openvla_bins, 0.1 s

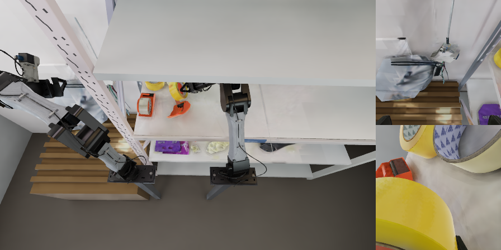R -25 -193 1001, -84 22 50, 50 -8 86, 27. L -518 -162 690, 1 -47 88, 100 1 -1, 92. Camera 851, 1 -46 -89

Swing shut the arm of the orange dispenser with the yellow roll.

125 129 125 139 119 133 0 128 128 128 128 128 128 255
